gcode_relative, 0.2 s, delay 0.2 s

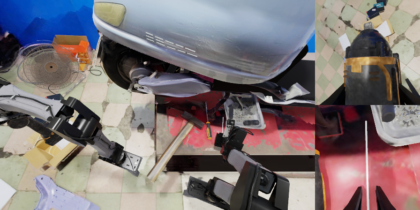R 290 -247 15, 62 -3 -79, 6 -99 9, 23. L -20 631 261, -2 53 -85, 79 -51 -34, 65. Camera -83 -2 812, 48 17 -86, 34 -94 0

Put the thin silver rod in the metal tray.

T1 G91 G1 X5.8 Y2.5 Z0.6 A1.5 B-2.7 C1.3 S24.2
T2 G91 G1 X0.0 Y-0.4 Z0.0 A0.0 B0.0 C0.0 S24.1
